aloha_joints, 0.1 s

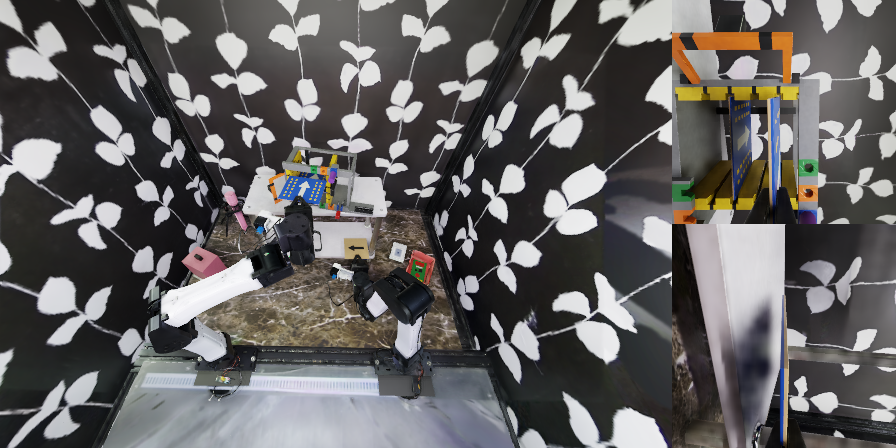R joints 36 106 21 76 34 -85, 367 -155 94, 99 2 -14, 14 0 99, 3. L joints -62 89 94 -3 -71 -88, 323 48 466, 99 17 0, 0 1 100, 3. Camera -125 -57 908, 64 0 -77, 2 -100 2
[-1.090, 1.553, 1.638, -0.044, -1.246, -1.534, 0.03, 0.629, 1.858, 0.369, 1.322, 0.589, -1.478, 0.03]

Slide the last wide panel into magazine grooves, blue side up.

[-1.090, 1.553, 1.638, -0.044, -1.246, -1.534, 0.00, 0.715, 1.687, 0.278, 1.233, 0.676, -1.460, 0.00]
